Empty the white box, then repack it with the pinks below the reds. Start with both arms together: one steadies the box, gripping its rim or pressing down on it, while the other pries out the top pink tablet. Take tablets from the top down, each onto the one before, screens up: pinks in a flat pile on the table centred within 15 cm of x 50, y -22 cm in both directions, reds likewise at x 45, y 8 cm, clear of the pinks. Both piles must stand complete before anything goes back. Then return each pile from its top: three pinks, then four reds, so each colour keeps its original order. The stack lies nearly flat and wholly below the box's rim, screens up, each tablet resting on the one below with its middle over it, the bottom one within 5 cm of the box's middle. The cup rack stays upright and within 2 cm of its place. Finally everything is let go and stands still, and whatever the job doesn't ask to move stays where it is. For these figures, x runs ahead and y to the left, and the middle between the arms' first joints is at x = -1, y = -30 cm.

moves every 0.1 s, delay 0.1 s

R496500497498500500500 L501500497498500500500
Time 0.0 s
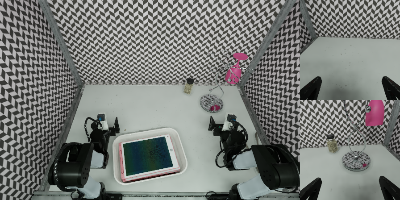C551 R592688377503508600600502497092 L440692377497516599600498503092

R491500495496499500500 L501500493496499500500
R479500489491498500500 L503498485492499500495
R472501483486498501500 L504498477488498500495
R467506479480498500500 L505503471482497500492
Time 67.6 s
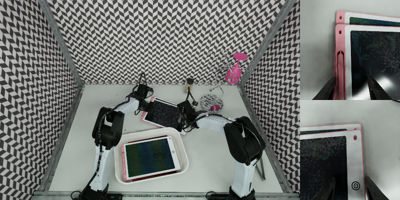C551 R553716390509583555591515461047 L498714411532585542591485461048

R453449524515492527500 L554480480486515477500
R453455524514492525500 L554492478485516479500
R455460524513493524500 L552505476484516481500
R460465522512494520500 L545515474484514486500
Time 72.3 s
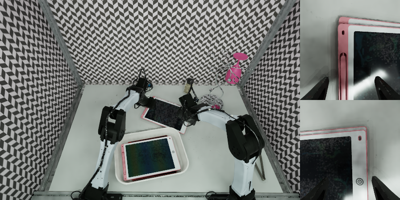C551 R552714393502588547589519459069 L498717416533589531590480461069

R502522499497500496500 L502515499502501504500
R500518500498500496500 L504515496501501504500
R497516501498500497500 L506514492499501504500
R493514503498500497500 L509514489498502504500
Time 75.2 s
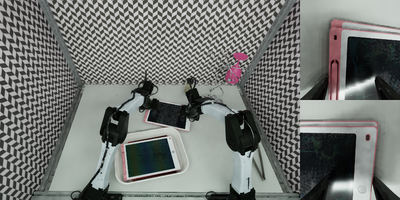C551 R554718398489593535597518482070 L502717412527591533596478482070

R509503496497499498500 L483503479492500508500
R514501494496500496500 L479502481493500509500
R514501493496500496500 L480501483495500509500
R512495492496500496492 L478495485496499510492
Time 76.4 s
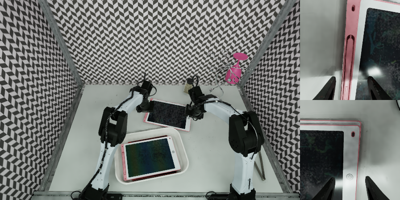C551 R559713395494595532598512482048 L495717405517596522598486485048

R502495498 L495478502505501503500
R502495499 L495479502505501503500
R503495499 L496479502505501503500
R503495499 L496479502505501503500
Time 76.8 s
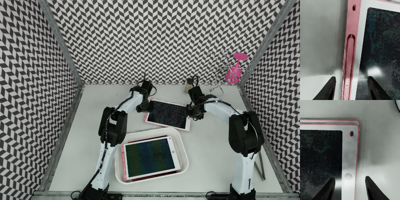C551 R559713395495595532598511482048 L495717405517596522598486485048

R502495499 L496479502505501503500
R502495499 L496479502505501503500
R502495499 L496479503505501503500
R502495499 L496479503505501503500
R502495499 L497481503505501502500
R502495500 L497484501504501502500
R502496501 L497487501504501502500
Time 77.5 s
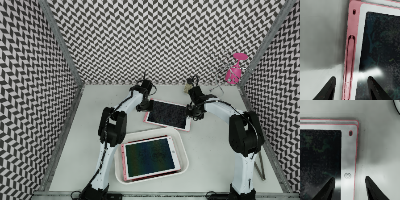C551 R559713395496595531598510482048 L494715406516596524598487485048

R501498500 L497488500503501502500
L498489500503501502500
L498489500503501502500
L497489500503501502500
L498489500503501502500
L498489500503501502500
L498489500503501502500
L497489500503501502500
L497489500503501502500
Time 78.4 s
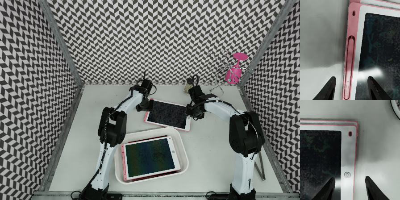C551 R560712395496595531598510482048 L494714406516596524598488484048

L498491500502501502500
L498494499
L499496499
L499496499
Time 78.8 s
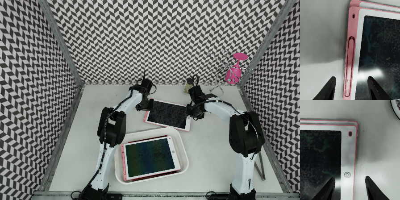C551 R560712395496595531598510482048 L494712406516596525598488484048

L499496500
L499496500
R499500500500501500500 L500496503502502501500
R498501500500503500500 L501497507502504501500
R498503499501505500500 L502500511503505501500
R497506498501506500500 L502505514503506501500
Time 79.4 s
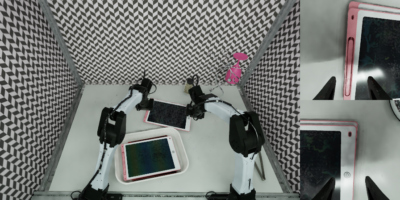C551 R560712395497595532598509481048 L494711407516595527598488482048

R496510498501506500500 L500519510500506502500
R496515498501506501500 L498530508498505502500
R497521497500505501500 L498537504497504502500
R498526497499504501500 L500537502498503501500
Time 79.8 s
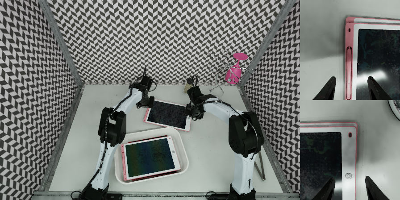C551 R559713395498594533597510478048 L495710410517594529597490477048

R497527498499503500500 L502534502
R497530498 L502536499
R495530498 L504534498
R493532497497502500500 L507532497497501500500
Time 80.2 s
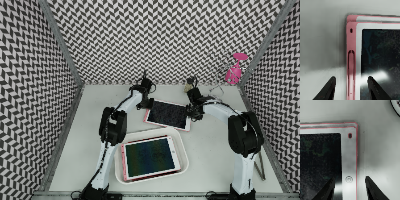C551 R559715396498593536597511477048 L495715411517594530597490476048

R490529497497502500500 L512528496497501500500
R487526498497502500500 L516524494497502499500
R483522499497501501500 L521520492496502498500
R481519502498500502500 L526518490496503497500
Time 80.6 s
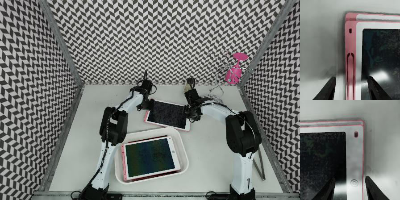C551 R556717396498593536597511477048 L496717411517594530596490476048

R477513505500499506500 L529517489496503495500
R472510506501498509500 L531515488495504493500
R467506506502496512500 L536513486494506490500
R462503508504495516500 L541511483493508487500
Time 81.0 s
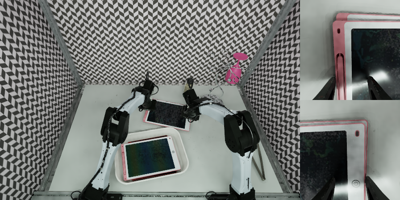C551 R555717396499593536597510477048 L498717411518594530596489475048

R462497508504494518500 L541505483493508484500
R462491509505494521500 L542499483492509482500
R464482509505494523500 L541489485491509480500
R465474509506494525500 L540479486491508478500
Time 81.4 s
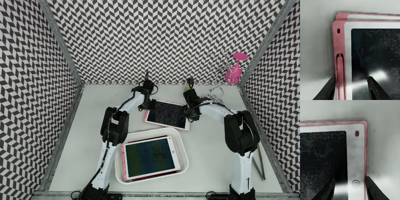C551 R555717397497593536596512476048 L498717411520594528596487475048

R466468509507494525500 L539476488492508478500
R466464508507493524500 L536478487491508479500
R466470506506493522500 L534485485491507481500
R467478505505493521500 L534492484491507483500
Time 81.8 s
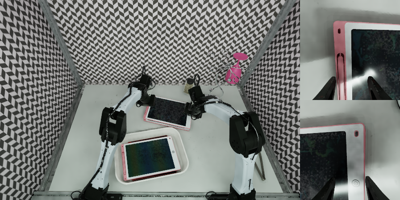C551 R556711398489592538595522476048 L499708413529592527594477475048

R467484503504493518500 L533502482491507485500
R468488503504493517500 L534504482491507486500
R467489502504493516500 L534504484493507487500
R467489503504493515500 L534504485493507487500
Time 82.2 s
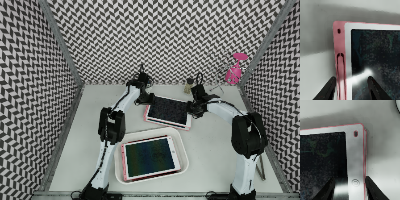C551 R556709398484591539594526476048 L499706412533591525593473476048

R467488504505493515500 L534504486494507487500
R467488504505493515500 L534504487494507487500
R467488504505493514500 L534504487495507488500
R467488505505494514500 L534504487495507488500
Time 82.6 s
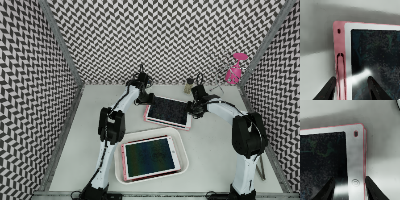C551 R556709398484591538593527476048 L499706412534591524593472476048

R467488505505494514500 L534504487495507488500
R467488505505494514500 L534504487495507488500
R467488505505493514500 L534504487495507488500
R467488505505493514500 L534504487495507488500
R468489505505494514500 L535504487495507488500
R468488505505494514500 L534504487495507488500
R468491505505494513500 L534507487495507489500
R468493506505493513500 L534510487495507490500
R467499506505493511500 L534516487496507491500
R467504507504493510500 L535523487497507492500
R467509507504493508500 L535527487497506494500
R467512508504493507500 L535527487498506495500
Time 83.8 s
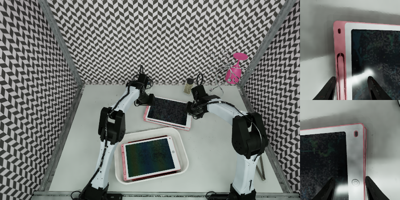C551 R556710398484591538593527476048 L498709412533591523593472477048

R467516508504493507500 L535522489499506495500
R467517507503493507500 L535519489499507494500
R466518507503493507500 L535516489499507494500
R466517506503493507500 L535516489499507494500
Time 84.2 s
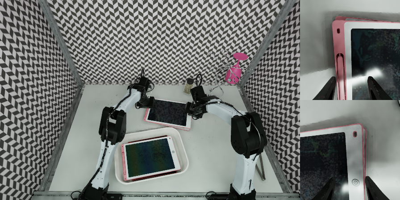C551 R556711398486591539594525476048 L498714411531592524594475477048

R466517506502493507500 L535517489499507494500
R467516505502493507500 L536516488498507494500
R467516505502493507500 L536515488498507494500
R467514506503493508500 L535514488499507494500
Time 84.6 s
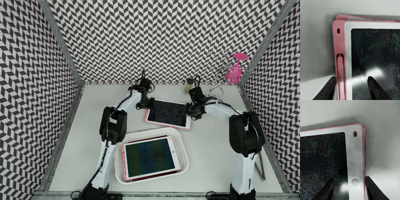C551 R556714398488592538594523476048 L498716412529593525595477477048

R467512506503493508500 L535513488498507493500
R467511505503493509500 L535513488498507493500
R466511505502493509500 L535513486497507493500
R466511505502493509500 L535513486497507493500
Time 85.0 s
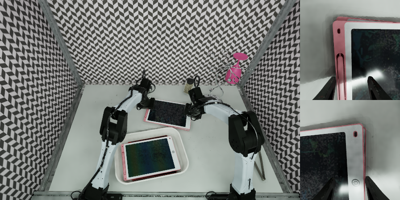C551 R556715399489592539594522476048 L499716412528593526595478477048

R466510505502493509500 L534513486497507492500
R466509505503493509500 L535513486497507492500
R466508505503493509500 L534513486496507492500
R466508505503493509500 L534513485496507492500
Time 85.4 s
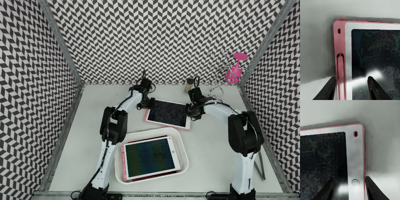C551 R556715398489592538595521475048 L499716412528592527595478477048

R466508505503493510500 L534513484496507492500
R471509504502493509500 L529512486496507493500
R475509503502494508500 L525512487496506494500
R486511500500496505500 L513511491497504496500
R497512498499497503500 L502510494497503499500
R506506495498498501500 L492503497497501501500
R516500493496499499500 L482495499498500502500
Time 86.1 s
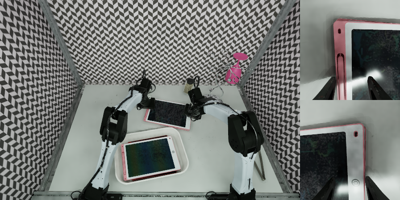C551 R556716398489592538595521476048 L499716413528592527595478476048

R515485491497499498500 L475481496498498503500
R513474488496499497500 L472467493499497504500
R502464485496496496500 L467452484500494504500
R492460484497494496500 L465440477503493504500
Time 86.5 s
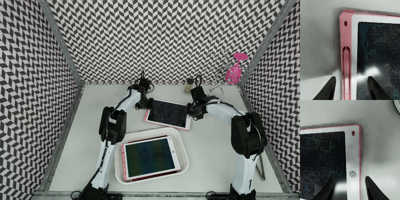C551 R558710397489592538595521477048 L495714410526594523595479478048

R488468478495492495500 L464445469503492505500
R485479473494492494500 L464459466501490506500
R488487474493493493500 L465477468499490506500
R492494472494494493500 L466491465497489507505
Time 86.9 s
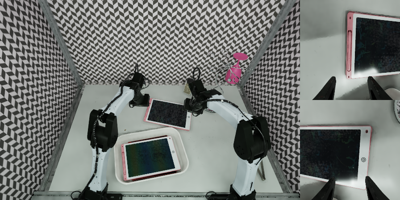C551 R551696393486592538597521485048 L489696401524593529596480481048

R492495471495494493500 L468495461497489507505
R494496471496494493500 L471493463499489507500
R494502468495494493510 L477491463501489506506
R495509465494495492510 L481493463502490506506
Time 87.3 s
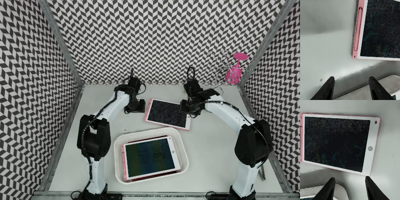C551 R545690386486592536598518493050 L482694388519595526598484489053

R496515463494495492506 L483498461501490506500
R495516462494495492507 L485501460501490506507
R495514463495496492507 L485502460501490506507
R495512465496497493505 L484502461501490506500
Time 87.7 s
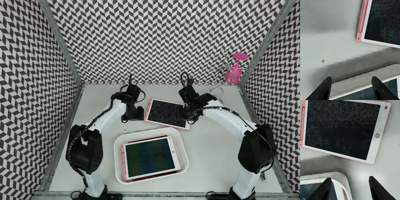C551 R540691375486593533599514501061 L479692375514596526599487495062

R495512465496498493508 L484502461502490506507
R496513464496498493507 L483502460502489506507
R497513466496498492500 L483503460501489506500
R497514465496498492507 L483503460500489506507
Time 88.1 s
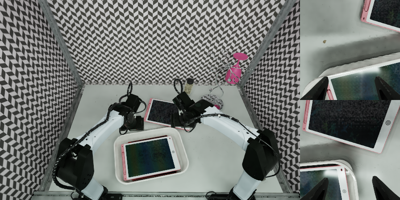C551 R535691365486594531599512508070 L478692360510596527599490501070

R497514465496499492507 L482505458499489507507
R498514465496499492500 L480507456498489508500
R498514465496499492507 L479509454498488508507
R498515465497499492507 L478510454498488509507
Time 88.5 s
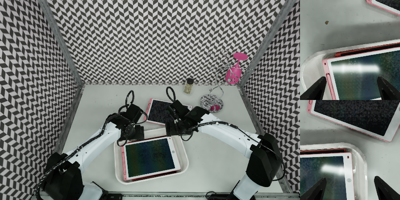C551 R529691354487595529598509515078 L477692347507596528599491506078

R500516468497499491500 L478510458498488509500
R502524471497500491500 L478518463497489509500
R504529477497501492500 L478524469497489508500
R507531483497502492500 L479525475497490508500
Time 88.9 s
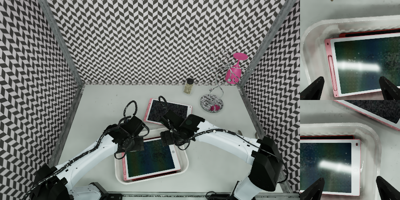C551 R525694343489596527598506521083 L475694335503596527599494512084

R506529491498502494505 L482524484498492507505
R506528497499503495505 L485521493499493506505
R507530499498503495500 L486521497500495505500
R507529499498503495500 L488518499501496505500
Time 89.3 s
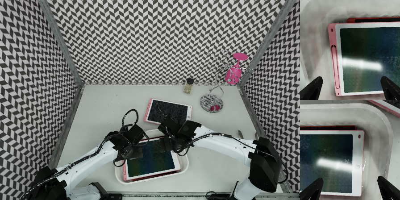C551 R524699340490596525598505521087 L473700329499597522599497517088

R506528500498502495500 L489516499501497505500
R507526499498502494500 L490512500501497504500
R508527499497502494500 L490513500501497505500
R508527498497502493500 L489514500501497505500
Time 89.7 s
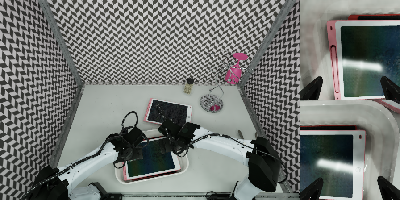C551 R524701340489596526598505521087 L473703328499597522598497518088

R509529498497502493500 L489515500500497505500
R509529498496502493500 L489515500500498505500
R510526498497502493500 L489513500500498505500
R510522498497502494500 L489511500500498505500
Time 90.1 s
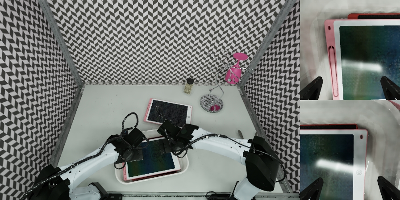C551 R524704340490596526598505521087 L473706328500597523598496518088

R510521498497502494500 L489509499500498505500
R510520497497502494500 L489508499499498506500
R510519497497502494500 L488508498499498506500
R511519497497502493500 L488508498499498506500
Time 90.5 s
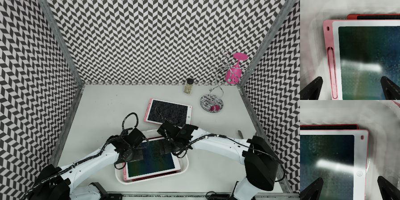C551 R523705340489596526598505521087 L473706329500597523598496518088

R511519497496502493500 L488507498499498505500
R511519497496502493500 L488507498500498505500
R511519497496502493500 L489507498499498505500
R511519497497502493500 L488507498499498505500
R511519497497502493500 L488507498499498506500
R510516497497502494500 L489507498500498505500
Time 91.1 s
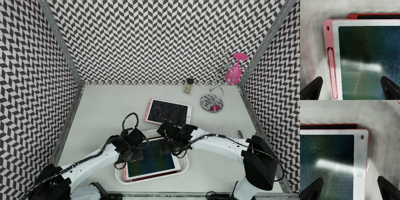C551 R524706340490596525598504521087 L473706329500597523598496518088

R510513498498502495500 L488506498500498505500
R509513498498502495500 L488507498499498505500
R509513498498502495500 L488507498499498506500
R509513498498502495500 L488507498499498506500
R509513498498502495500 L488507498499498506500
R509513498498502495500 L488506498500498505500
R509511498498502496500 L488506498500498505500
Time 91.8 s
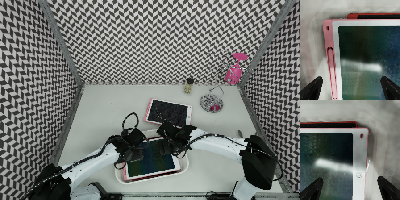C551 R524707340492597524598503521087 L473707329500597523598496518088

R507507499499502497500 L488506498500498505500
R504502500 L488506498500498505500
R503501501 L488506498500498505500
R503501501 L489505499500498505500
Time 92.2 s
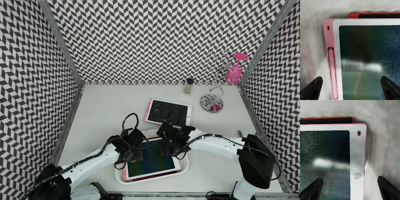C551 R525709339494597523598502520087 L472707328499597522598497518088

R503501501 L492503500500498504500
R503501500 L494501501500499503500
R503501501 L495501500
R503501501 L496501500
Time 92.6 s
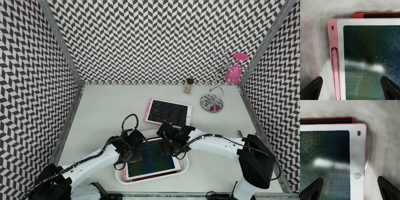C551 R525709339494597523598502520087 L471708328497597523598499518088

R503501501 L496501500
R502502500 L495503500
R501504500 L495505499
R501509499 L494509499
R501513499500500500500 L494512499
R501517498499500501500 L495515500
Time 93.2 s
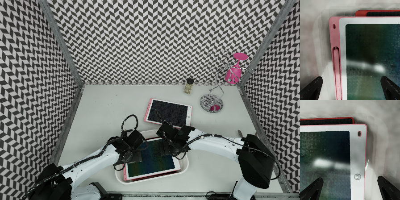C551 R525710339493597524598502519087 L471709328496597523598499519088

R501519498 L493517499
R502518497498499501500 L491516498499499501500
R503517496 L490515496498499501500
R503513495497499500500 L492512495497500500500
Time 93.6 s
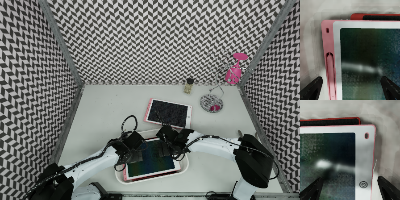C551 R523713340489596525598506519087 L472712330500596526598494520088

R504510494496499500500 L494509493497501500500
R501509494496499500500 L498507493497501501500
R497508493496499500500 L503506494497501500500
R492507492496499501500 L509505496497502499500
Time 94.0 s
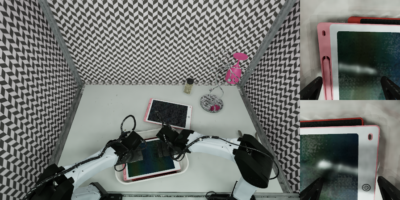C551 R522714340487596526598508519087 L473712331503596528597491520088

R487505493496498503500 L515504499497502497500
R480502493496497507500 L522500503499502493500
R474499494497496510500 L529494507501502488500
R471495494497495512500 L532490510503503485500
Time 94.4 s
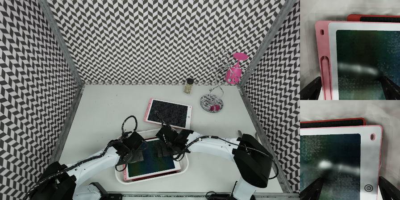C551 R521714340487596525598509519087 L473713331502596527598493520088

R467492494497494515500 L536486512504504482500
R467485494497494517500 L537481512505504480500
R466479494497493519500 L537475512506504478500
R468466494497493521500 L534463511506504477500
R470453493497493522500 L533453510507505476500
R472436493499493524500 L530441509507505476500
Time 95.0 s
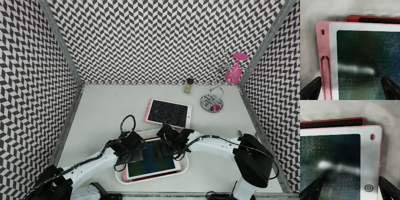C551 R521713340485596523598511518088 L473711330506596528597488521089

R473424495500493525500 L528432509508505477500
R470434497500493523500 L526445508506506481500
R470435500500493523500 L525448509505507482500
R472438501500492522500 L524451510504508483500
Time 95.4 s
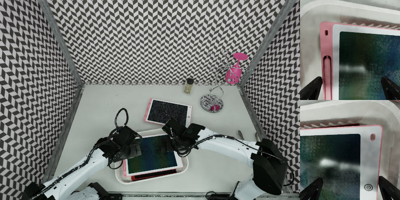C551 R523700339478595523597519516088 L474697331515593533595477521089

R476441509500494522500 L527452520504509483500
R478442517502495521500 L529455528505510483500
R481454525503496519500 L532468538505512486500
R482464529504496517500 L535478544504514488500
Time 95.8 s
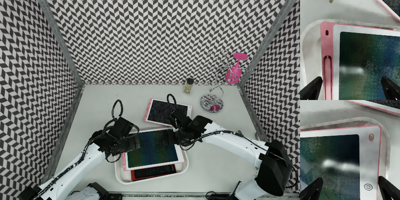C551 R524691344472593523596526513088 L475688336521592534594471520089

R480473521503494515500 L533482535505513488500
R481479524503494513500 L534481539507513488500
R481480528503495513500 L534479543508513487500
R480479524504495513500 L533478540508512487500
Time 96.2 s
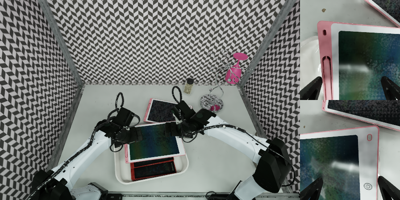C551 R526689352470592524596528509088 L477688345522593529595472516089

R480478527505495513500 L535479544509512487500
R480478530505495513500 L535479545509513488500
R478477526505495513500 L534479539508512488500
R479478529505495513500 L536480543508512487500
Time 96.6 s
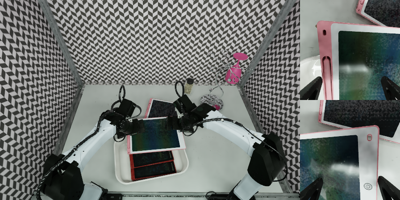C551 R529689361472592526596528505088 L480688355524593529595472512089

R479478530505495513500 L536480544507513487500
R477477526505494513500 L535479538507512487500
R478478529505495513500 L537481539507512487500
R477478530505495513500 L538482539506513487500
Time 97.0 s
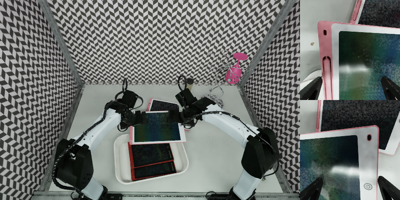C551 R532690369473592528596528501088 L482688366525592529595471508089

R476477526505494513500 L536481534506512487500
R476478529506494513500 L538483537505513486500
R476478530506494513500 L540484537505514486500
R475478526506494513500 L538483532505513486500
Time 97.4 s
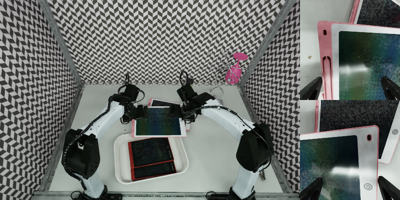C551 R534690378475592530596527497088 L484688377526592529596471504089

R475478529506495513500 L540485533504514486500
R475478531506495513500 L542485533503514486500
R474477527507494513500 L540483529504513486500
R475478530507494513500 L543486530503514486500
